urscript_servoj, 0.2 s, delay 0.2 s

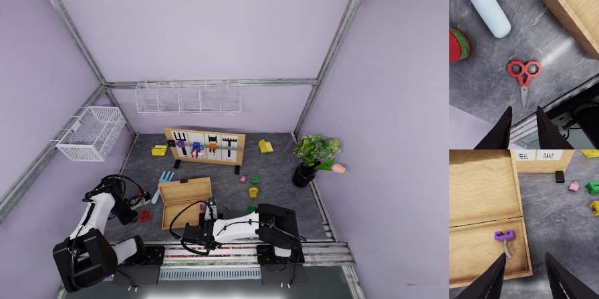R joints 84 101 56 -35 49 80, 163 -2 66, 76 3 -65, -1 -100 -6, 58. L joints 24 67 41 -64 0 68, 149 365 66, 0 0 -100, -71 -70 0, 36. Camera -120 -66 886, 63 0 -77, -1 -100 -1
servoj([1.4640, 1.7568, 0.9793, -0.6145, 0.8514, 1.4019]) # right
rq_move(97) # right
servoj([0.4157, 1.1624, 0.7131, -1.1191, 0.0007, 1.1954]) # left
rq_move(157) # left

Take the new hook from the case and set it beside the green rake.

servoj([1.5147, 1.8643, 1.0302, -0.4949, 0.9332, 1.2705]) # right
rq_move(99) # right
rq_move(156) # left
